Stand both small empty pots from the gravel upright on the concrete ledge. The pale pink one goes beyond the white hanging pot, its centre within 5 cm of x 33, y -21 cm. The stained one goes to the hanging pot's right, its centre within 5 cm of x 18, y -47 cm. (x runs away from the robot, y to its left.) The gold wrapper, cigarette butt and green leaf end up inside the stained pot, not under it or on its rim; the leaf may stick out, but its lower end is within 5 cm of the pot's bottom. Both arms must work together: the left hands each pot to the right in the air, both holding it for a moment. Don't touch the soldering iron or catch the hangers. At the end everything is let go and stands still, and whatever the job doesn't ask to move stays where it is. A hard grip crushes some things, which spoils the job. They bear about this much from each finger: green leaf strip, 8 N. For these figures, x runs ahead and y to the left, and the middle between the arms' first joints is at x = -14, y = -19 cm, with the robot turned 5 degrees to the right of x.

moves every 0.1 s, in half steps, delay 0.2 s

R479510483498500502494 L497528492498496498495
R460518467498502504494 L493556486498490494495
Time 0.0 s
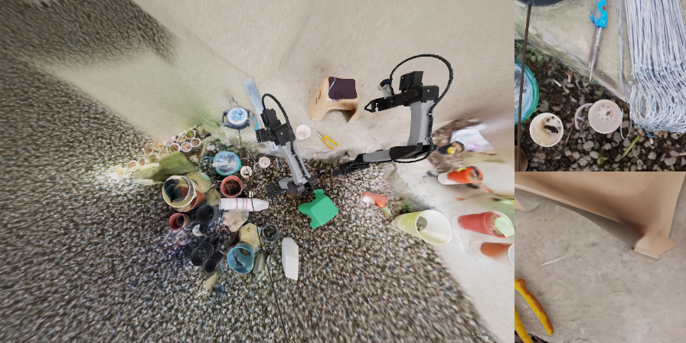C577 R668690390488590542596500527092 L513691347486588545596501528092

R430532441496502506489 L488598471497482490492
R413534422497506508492 L482614467501474488494
R405536416497510510490 L480628469505470488491
R407538418497516510493 L478632475507470488494
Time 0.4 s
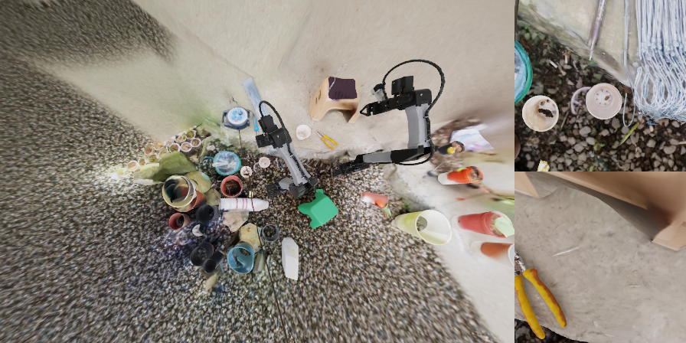C577 R655697380484592537595503532079 L512710339489593536593497536082

R411540424497520510490 L473634480509468489492
R412542426497524510493 L471634484511468489495
R414542428499526512490 L471634486511468491492
R414540428501528514493 L471634488511470491494
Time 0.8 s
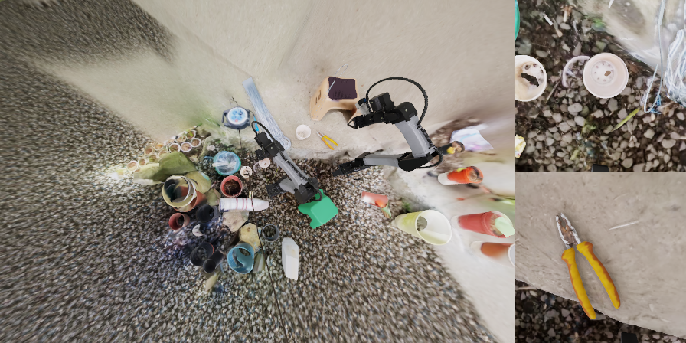C577 R640703366482592533594506534068 L511734331491595529586492550074

R412538430503528516489 L472636492510472493491
R410538432503528516492 L472642498508472493494
R412538438503528516493 L477646509507478490492
R415540443501528516500 L479646521508484493494
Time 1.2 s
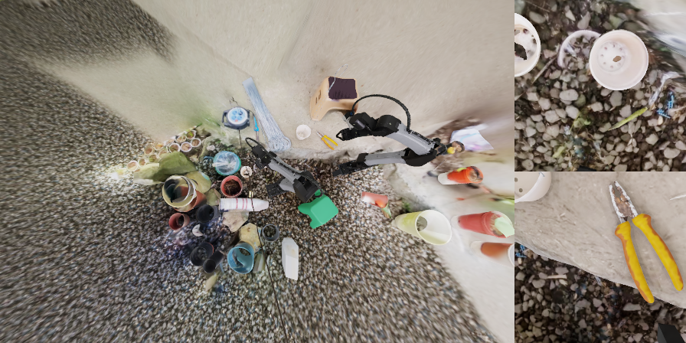C577 R624711351478592532594511533055 L510760324496597525576487563063

R433532458503526514500 L471640540510496495492
R448522469503524514500 L467634554512506497494
R471510490503520510500 L458618567516514501500
R490502501504514506500 L457604573518520505500
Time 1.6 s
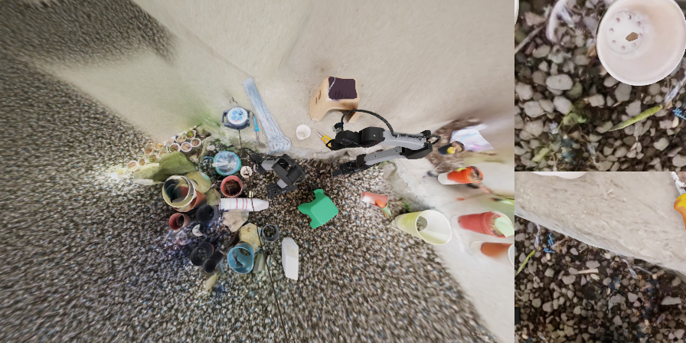C577 R610718340475591533595518525052 L512789323508598517572483567053

R501500508506510502500 L455578573519520509500
R506500506506506498500 L466562564517518509500
R506500506506504498500 L481534545514514505500
R508502506506504496500 L492516528510510503500
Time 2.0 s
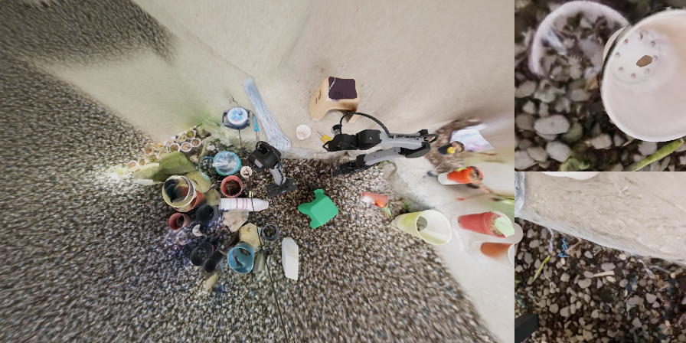C577 R609718340473590534596520521052 L507803329508598520576481562052

R508502504 L499502518508506501500
R506502502 L503502510504504498500
R506502500 L508502506
R506504500 L510502505
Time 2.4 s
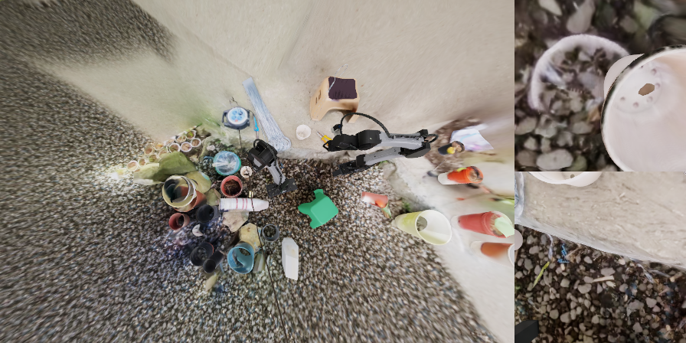C577 R609717341474589536596520520052 L505804332505597523578481559052

R504504500 L508502504
R504504498 L506502502
L504502498
L504502496
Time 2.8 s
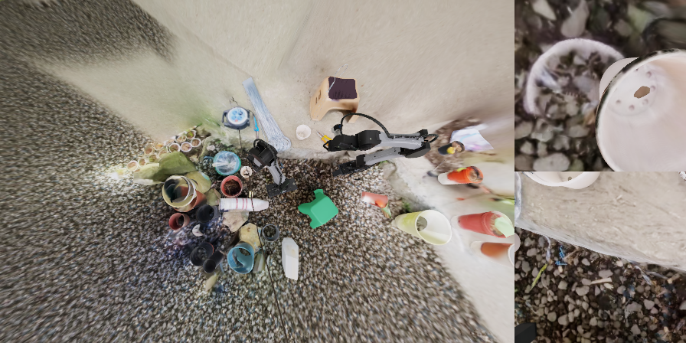C577 R609718341475590537596519520052 L506804333507597525579480558052

L504502496
L504502496
hold
hold
